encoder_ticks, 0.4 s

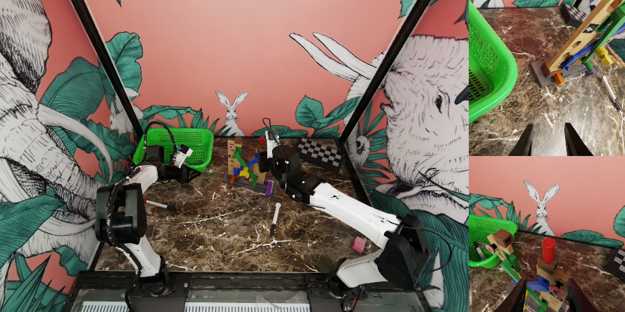R joints 41 83 65 -1 24 8, 395 -62 299, 92 24 -30, 25 -97 0, 42. L joints 7 100 64 -25 52 23, 398 216 142, 38 -76 -53, -63 -63 45, 32. Camera -122 54 879, 64 0 -77, 1 -100 1
2514,2993,2789,2038,2324,2138,42,2127,3186,2776,1764,2642,2312,32

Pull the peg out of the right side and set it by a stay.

2508,2978,2799,2045,2321,2132,43,2127,3186,2776,1764,2642,2312,32
